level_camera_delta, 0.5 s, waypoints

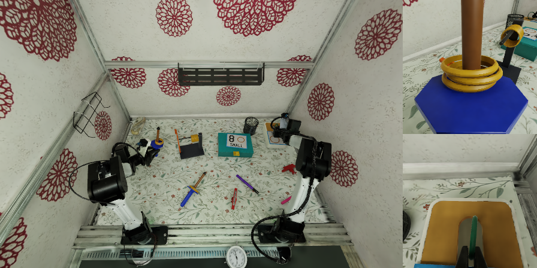R 487 800 704, 4 57 82, 100 0 -4, 4. L -251 769 523, 68 24 69, 71 1 -70, 19. Camera 885, 0 77 64, 100 0 0

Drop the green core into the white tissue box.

R499500499499500500517 L500500500500500500481
